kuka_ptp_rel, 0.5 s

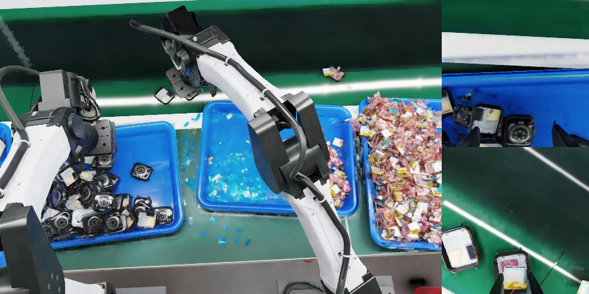R joints 30 144 125 -51 -1 -2, 493 63 31, 29 20 -93, 52 -85 -2, 18. L joints 6 92 58 -37 1 3, 342 253 68, 33 2 -95, 5 -100 0, 60. Camera 1 -5 828, 39 0 -92, -4 -100 -2

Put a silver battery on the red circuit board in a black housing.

R: PTP_REL {A1 0.00, A2 -0.30, A3 -0.24, A4 0.07, A5 -0.01, A6 0.00}
R: GRIP(32.9)
L: PTP_REL {A1 -0.05, A2 0.02, A3 -0.15, A4 0.02, A5 -0.13, A6 -0.09}
L: GRIP(60.2)
